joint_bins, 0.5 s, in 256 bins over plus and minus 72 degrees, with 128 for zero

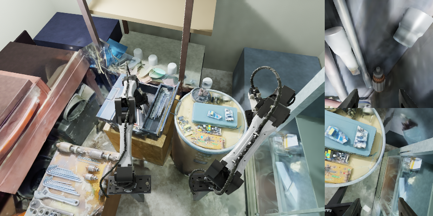R joints -44 70 91 -84 -8 -47, 191 -352 437, 42 -21 -89, 3 -97 24, 47. L joints 0 164 142 -77 21 -7, 490 141 74, -13 -36 -92, 17 -93 33, 52. Camera -184 31 1135, 53 0 -85, -3 -100 -1

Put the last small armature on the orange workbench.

128 128 128 128 128 128 131 126 131 121 138 128 126 72
